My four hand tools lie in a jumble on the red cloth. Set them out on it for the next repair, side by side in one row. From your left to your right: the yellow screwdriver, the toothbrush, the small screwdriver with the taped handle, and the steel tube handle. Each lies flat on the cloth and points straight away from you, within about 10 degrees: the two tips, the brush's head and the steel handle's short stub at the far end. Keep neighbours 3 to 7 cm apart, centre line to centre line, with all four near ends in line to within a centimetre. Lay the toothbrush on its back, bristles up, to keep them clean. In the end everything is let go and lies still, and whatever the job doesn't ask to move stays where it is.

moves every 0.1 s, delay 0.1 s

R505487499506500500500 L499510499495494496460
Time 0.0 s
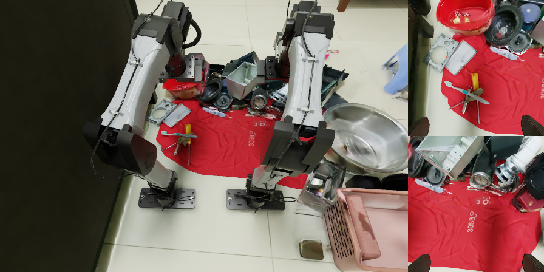C554 R554609382501589546600500497093 L479606384502586550600499498092

R511473497511500500500 L497520498491488492460
R515460496517499500500 L496528497487484490460
R513448496523498499500 L497531496486483489469
R505455496520496499500 L499522497489486490481
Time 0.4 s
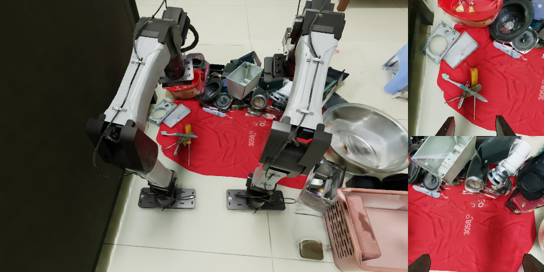C554 R559604381503586552600501494093 L478612383501590543599494509035

R503454496521495499500 L498523496489485490495
R506452497523495499500 L498527496487483490500
R508449497525496498500 L497533495484481490500
R505447496527495498500 L497536495483480490500
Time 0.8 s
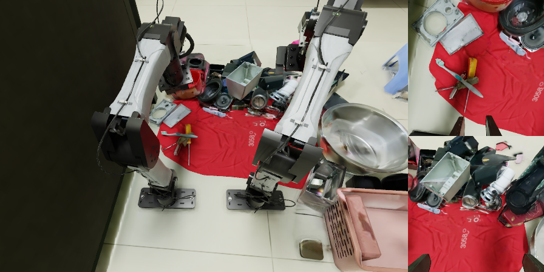C554 R566591380504572569600501492093 L476622382504595530595487529023

R501450495527494498500 L497535494483479490500
R500453495526494499500 L497534495484478491500
R493468496518493500500 L498534496484478492500
R489484498510493501500 L498534496484478493500
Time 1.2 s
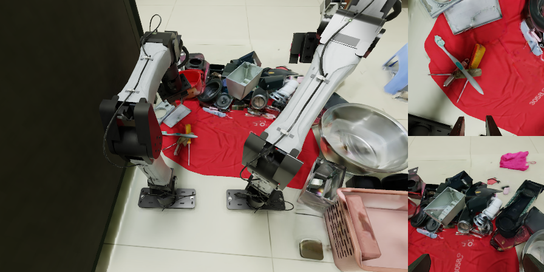C554 R570578379506552585600500493093 L474633380506599513585488551023

R490493500505494501500 L497534497484477494500
R493495500503496500500 L497533498485477495500
R495494499503497500500 L497533498485476496500
R496495499503498499500 L498532497485477496500
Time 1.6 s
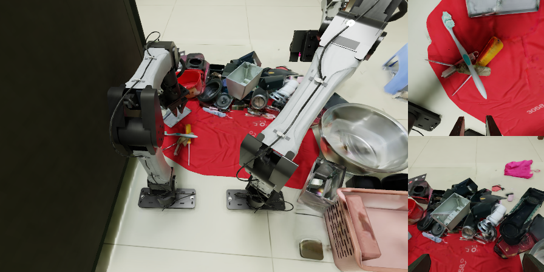C554 R568577379502550587600502496093 L473645379509600497571495570023

R497495499 L499522498490483497500
R497497498 L500519499491484498500
R498498499 L500517500491485499500
L499520499490485499500
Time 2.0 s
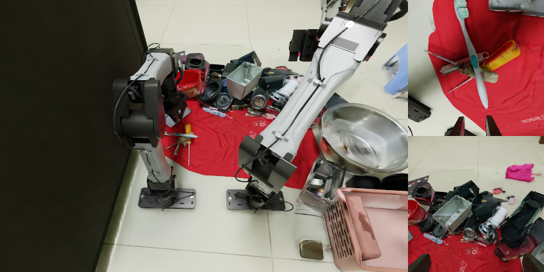C554 R567576379501548588600501498093 L472651378512599488559503581023

L499515499493488499500
L500512499494490500500
L500510500495491500500
L500512500494491500500
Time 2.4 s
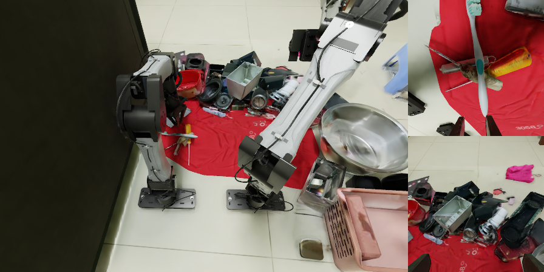C554 R567576379501548588600501498093 L472656378513598482550509586023

L500512500494491500500
L500512500494491500500
L500512500495492500500
L500510500496493499500
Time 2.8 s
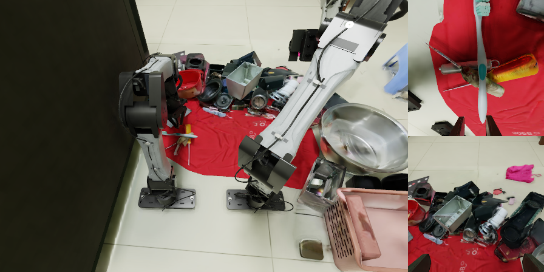C554 R567576379501548588600501498093 L472659378513597478544514589023

L500507500497495499500
L500504500498496499500
L500503500498497499500
L500503500
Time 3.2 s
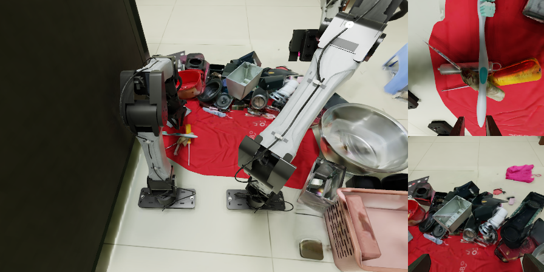C554 R567576379501548588600501498093 L472660378514596477542516590023

L500503500
hold
hold
hold
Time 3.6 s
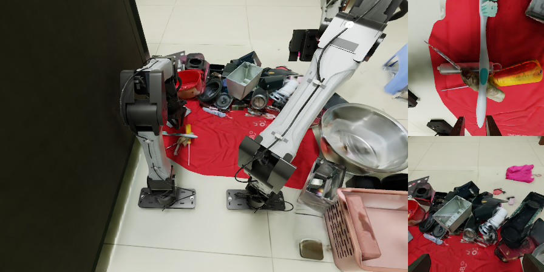C554 R567576379501548588600501498093 L472660378515596476540516590023

hold
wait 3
L500510500
L500520499
L500526497
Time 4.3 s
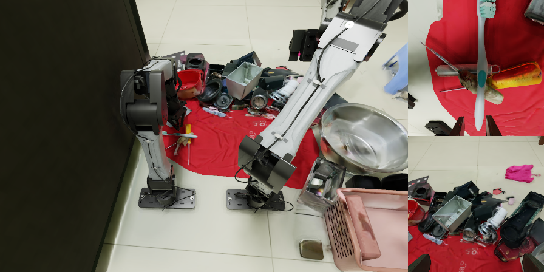C554 R567576379502548588600501498093 L472664378515596477540515590023

L500526497
L500520498
L500514498
L500508499
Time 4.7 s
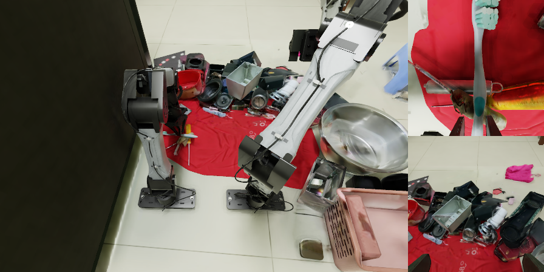C554 R567576379502548588600501497093 L472672378515596476540516590023

L500506499
L500504499
L500502499
hold
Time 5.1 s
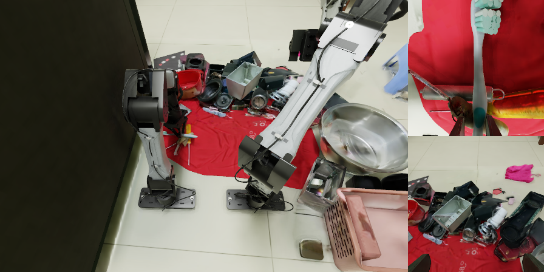C554 R567576379502548588600501497093 L472673377515596475540517590023

hold
L500501500
hold
L500501500501500500477
L500501500501500500477
L500500499500500500490
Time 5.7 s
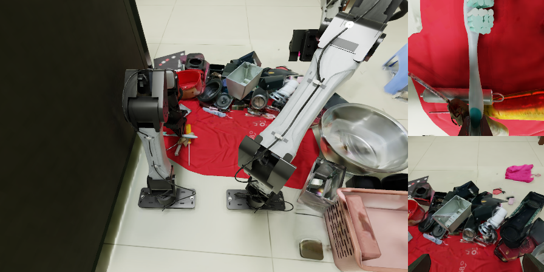C554 R567576379502548588600501497093 L472674378515596476540516590010

L500499499500500500490
L500499499500500500490
L500489501504499500490
L500479502508499499490
L500464504514498499490
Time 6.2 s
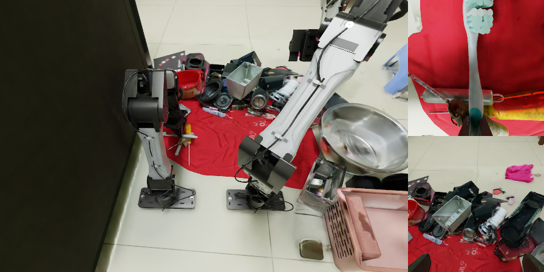C554 R567576379502548588600501497093 L472673377516596477540515591010

L501452506518497498490
L501463504513497499490
L501479502507498499490
L500491502
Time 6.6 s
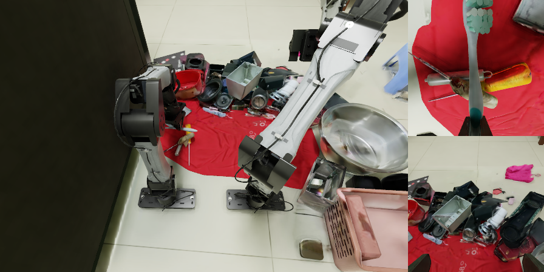C554 R567576379502548588600501497093 L472662379517598492537501593010

L500493501
L500493501
L500493501
L500493502
L500493503
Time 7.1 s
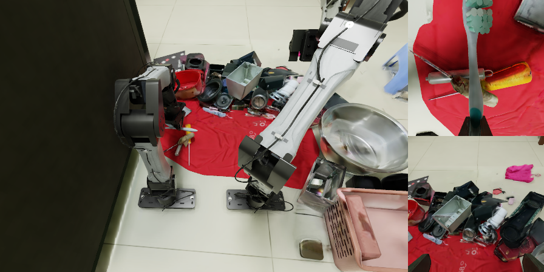C554 R567576379502548588600501497093 L472662378517598491537502593010

L500494503
L500496504
L500497504
L500498503
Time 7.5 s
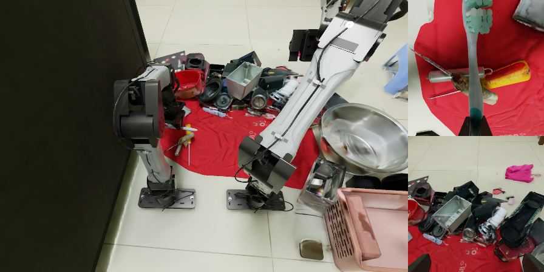C554 R567576379502548588600501497093 L472661378517598493537500593010

L500498502
hold
hold
hold
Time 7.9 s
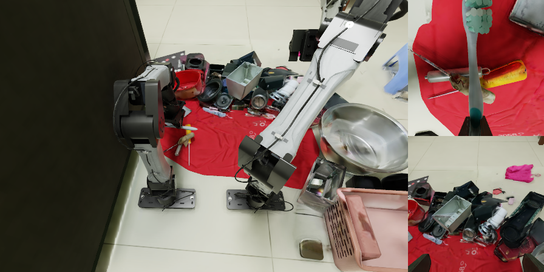C554 R567576379502548588600501497093 L472661379517598493537500593010

hold
L515500497502508498490
L529500493505515497490
L528501492504514497490
L532505487504518496490
L535509484503520496490
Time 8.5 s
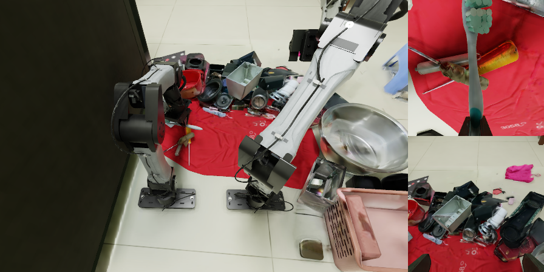C554 R567576379502548588600501497093 L479658379520598498546493588010

L530510484501518497490
L532508484502519497490
L535509484504521497490
L529509485503518498490
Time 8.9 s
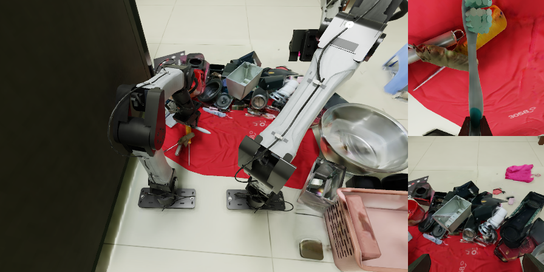C554 R567576379502548588600501497093 L491658376523597500562486577010

L530509483503518498490
L533510483504520498490
L528510484503518499490
L528510483503518499490
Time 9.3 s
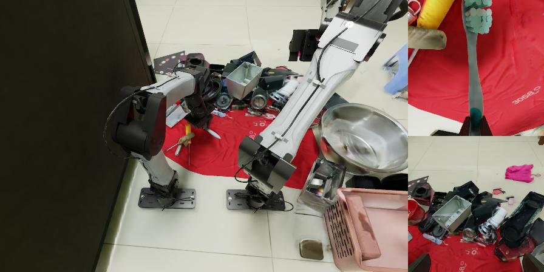C554 R567576379502548588600501497093 L502658374526596502575479563010

L532510483504520498490
L527510484503518499490
L528512483504519499490
L532515484506520499490
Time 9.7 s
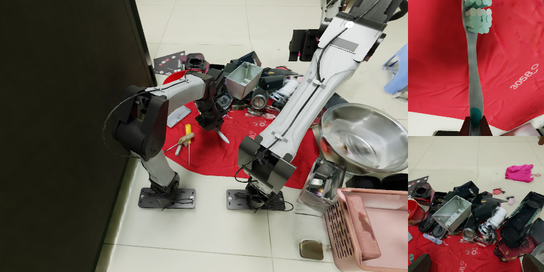C554 R567576379502548588600501497093 L512658371530595504583472548010

L526515484504517501490
L524521483504518502490
L527527485506520502490
L521529486504517503490
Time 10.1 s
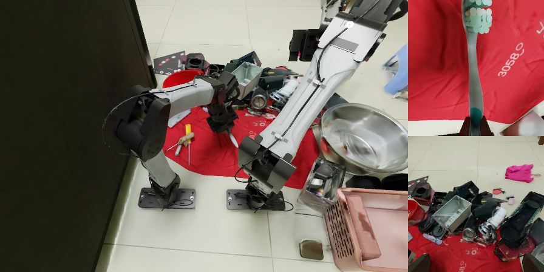C554 R567576379502548588600501497093 L525658369537593507588463529010

L516537485503517505490
L515540487505517505490
L516542486505517505490
L506534487503513506490
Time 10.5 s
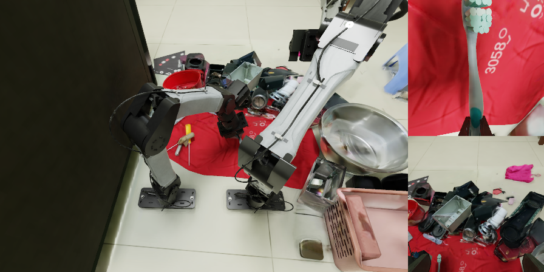C554 R567576379502548588600501497093 L533665367540592507591460512010

L499534490502509506490
L496534492502507506490
L495536491500506506490
L494535490500506507490
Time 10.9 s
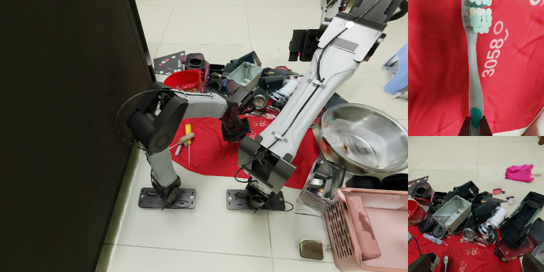C554 R567576379502548588600501497093 L535669366540591508591459507010

L495531491500506506490
L495528491500505506490
L494528491500505506490
L494528490500505506490
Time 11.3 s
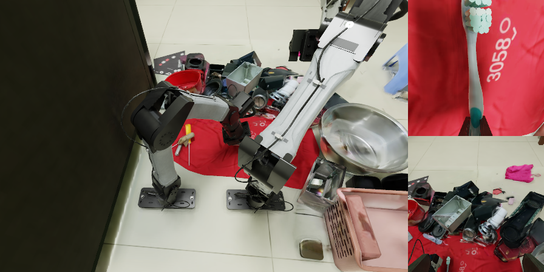C554 R567576379502548588600501497093 L536673366540591508591460504010

L494528490500505506490
L493526490500505506490
L492523491499504505490
L492520491499504505490
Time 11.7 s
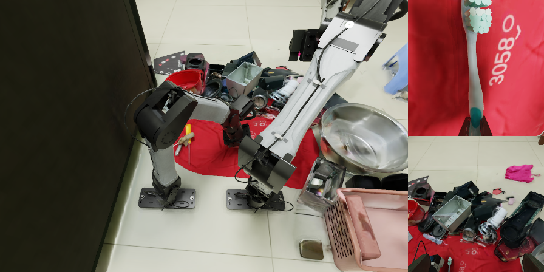C554 R567576379502548588600501497093 L536676366540591508592460502010

L492519491499503505490
L492519491499503505490
L492519491499503505490
L494515493499503505490
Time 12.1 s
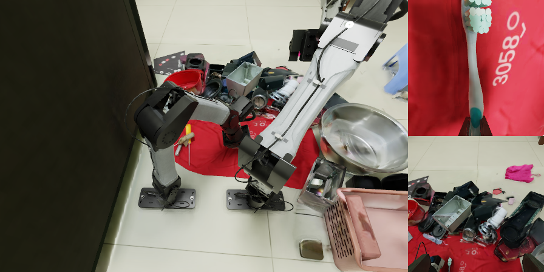C554 R567576379502548588600501497093 L535679365538592506592462502010

L497508497500502503490
L499503499
hold
hold
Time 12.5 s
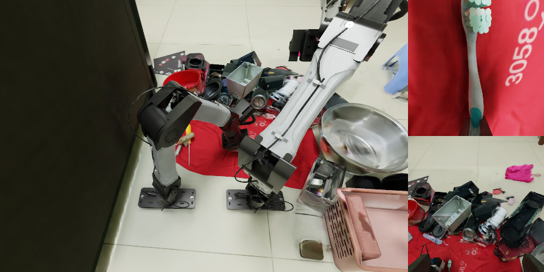C554 R567576379502548588600501497093 L535680364536593506593464500010

hold
hold
L500501500500500500522
L500501500500500500522
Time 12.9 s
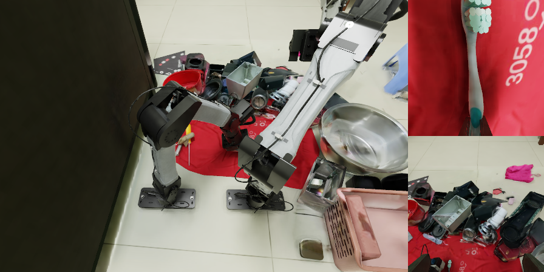C554 R567576379502548588600501497093 L535680364536593506593464500015

L500500500500500500516
hold
hold
hold
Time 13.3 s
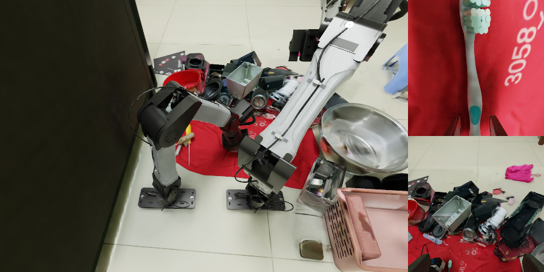C554 R567576379502548588600501497093 L535680364536593506593464499030

L499488501502499498500
L500476501504498495500
L489462504506504498500
L479451507507509501500
L472449514509516503510
L472447524512520502510
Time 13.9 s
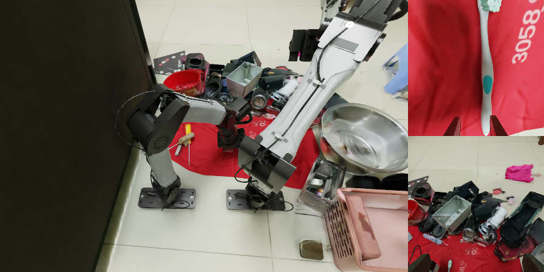C554 R567576379502548588600501497093 L526672361531595503595469493035

L471453524513523503505
L470460523512524503500
L478469519511520502500
L476474519510520502500
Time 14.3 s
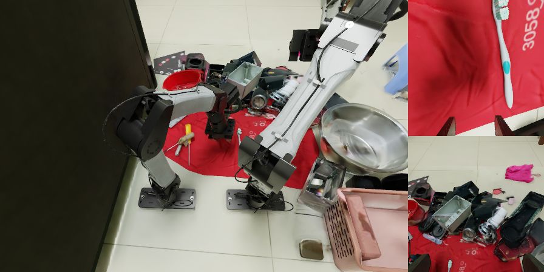C554 R567576379502548588600501497093 L515663365524597502593477473040

L470477518509521503500
L473478518509518502500
L472480519509519502500
L468481518509521502500
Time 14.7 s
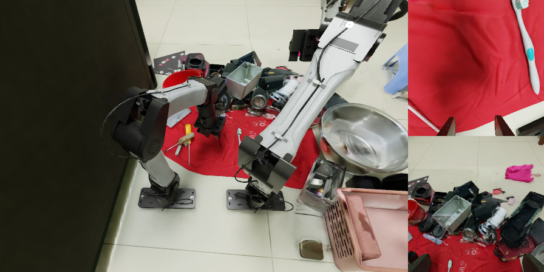C554 R567576379502548588600501497093 L505662368519598500588483456040

L470482518508518502500
L469483517508520503500
L466483518508521504500
L469484517507519503500
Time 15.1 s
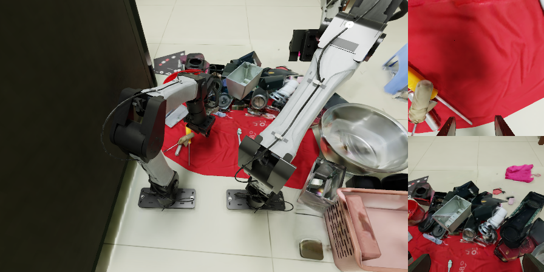C554 R567576379502548588600501497093 L493661371513599499580489442040

L469486517507519504500
L472489516506519503500
L473490515505517504500
L480490513504514503500
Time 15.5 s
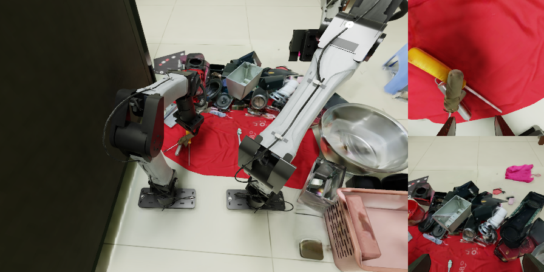C554 R567576379502548588600501497093 L483661373507600500570494429040

L487496511504512502500
L491500510503510502500
L493502507502509502500
L494504506502507502500
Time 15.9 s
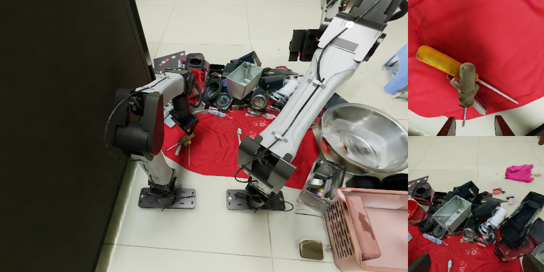C554 R567576379502548588600501497093 L480662375504600500561497421040

L494505504501506501500
L493506502500505502500
L493507502500504502500
L494506502500503501500
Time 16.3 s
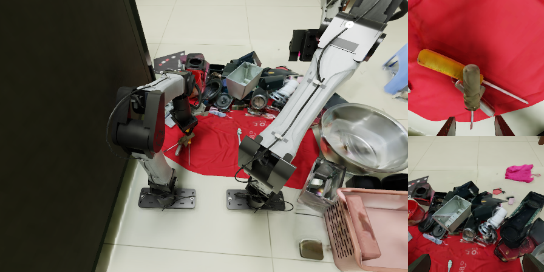C554 R567576379502548588600501497093 L479664376501600500555499417040

L495503501
L496501501
L497500502
L498499502
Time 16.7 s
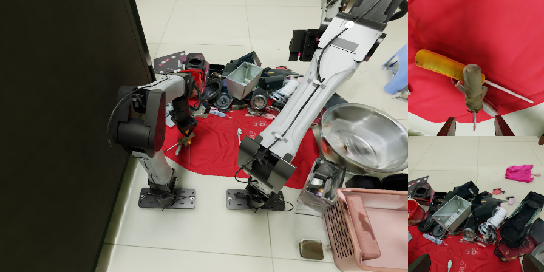C554 R567576379502548588600501497093 L478665376501600500553499415040

L498499501
L498499501
L499499501
hold
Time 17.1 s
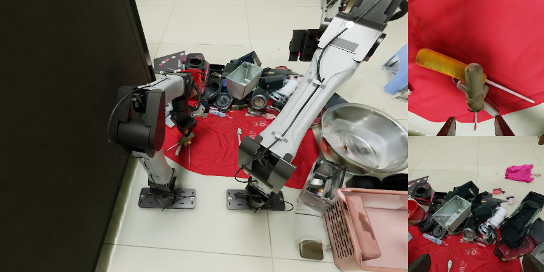C554 R567576379502548588600501497093 L478665376500600500554499416040

hold
hold
L500509501501498499500
L500519501501496499500
L500526497499496500500
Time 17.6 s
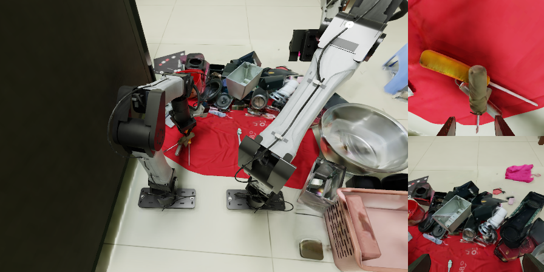C554 R567576379502548588600501497093 L477667377501600502554501416040

L500528495498497500500
L501523496498497500500
L501517496498498500500
L501511497
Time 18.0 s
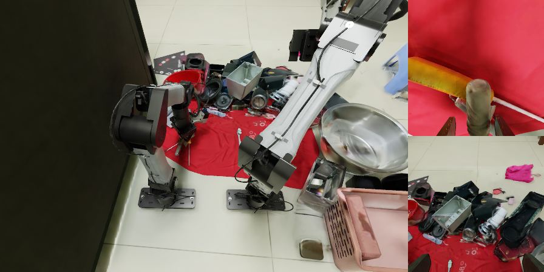C554 R567576379502548588600501497093 L477675377501600502555501417040

L501508497
L501506498
L501504498
L501504498
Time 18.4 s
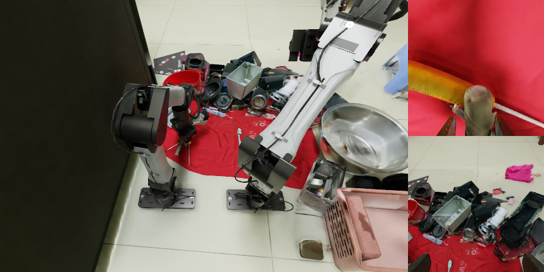C554 R567576379502548588600501497093 L477677376501600502555501417040

L501503498
L501503498498498500460
L501503498498498500460
L501502498499498500477
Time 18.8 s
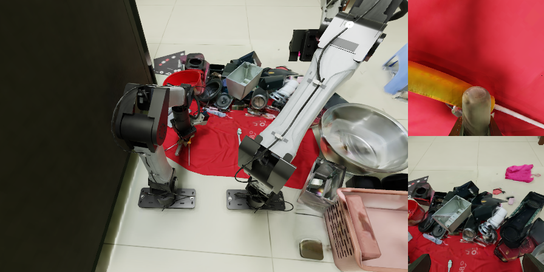C554 R567576379502548588600501497093 L477677376501600502555501417023

L501502499499498500477
L501502499499499500477
L501491500502499499490
L501481501506500498490
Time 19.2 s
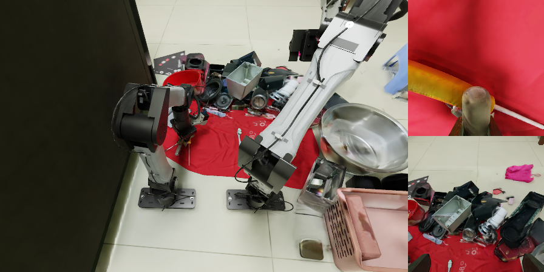C554 R567576379502548588600501497093 L477677376501600502557501418023

L502465502512500497490
L502452504518500496490
L502462503514500496490
L501479502508500498490
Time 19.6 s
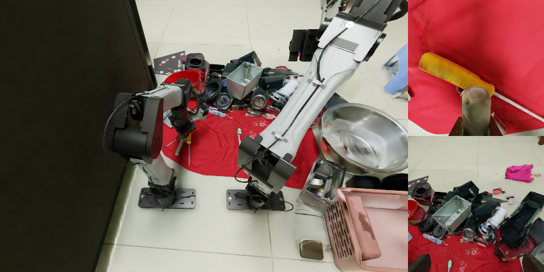C554 R567576379502548588600501497093 L477667377504599515558510419023

L501492500
L501493500
L501493500
L501493500
